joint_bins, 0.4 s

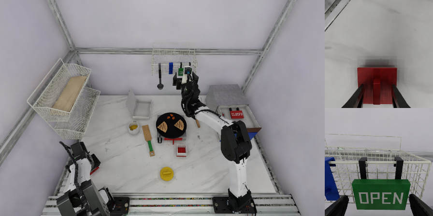R joints 27 121 98 32 26 -6, 592 -80 346, 99 1 14, 1 -100 4, 91. L joints 34 64 28 -34 -4 -11, 179 434 32, 24 24 -94, 71 -71 0, 37. Camera -126 54 890, 65 -1 -76, 0 -100 1

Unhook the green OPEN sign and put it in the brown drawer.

128 128 128 128 128 128 254 128 128 128 128 128 128 101
